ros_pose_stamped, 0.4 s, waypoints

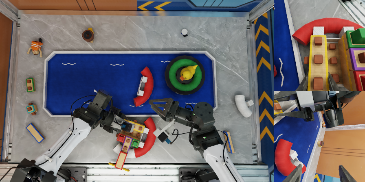R 315 -77 170, 34 90 -27, 24 19 95, 62. L 236 30 44, -24 -71 -66, -94 33 -1, 31. Camera 301 -10 860, 10 -1 -100, 1 -100 1
right_pose: {position: {x: 0.3146, y: -0.0767, z: 0.1698}, orientation: {x: 0.205, y: 0.769, z: 0.603, w: 0.058}}
right_gripper: {position: 0.0621}
left_pose: {position: {x: 0.2363, y: 0.0297, z: 0.0442}, orientation: {x: 0.526, y: -0.742, z: 0.242, w: 0.336}}
left_gripper: {position: 0.0311}

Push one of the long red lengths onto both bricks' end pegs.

right_pose: {position: {x: 0.3146, y: -0.0766, z: 0.1700}, orientation: {x: 0.205, y: 0.769, z: 0.603, w: 0.058}}
right_gripper: {position: 0.0623}
left_pose: {position: {x: 0.2344, y: 0.0317, z: 0.0437}, orientation: {x: 0.524, y: -0.746, z: 0.238, w: 0.336}}
left_gripper: {position: 0.0535}
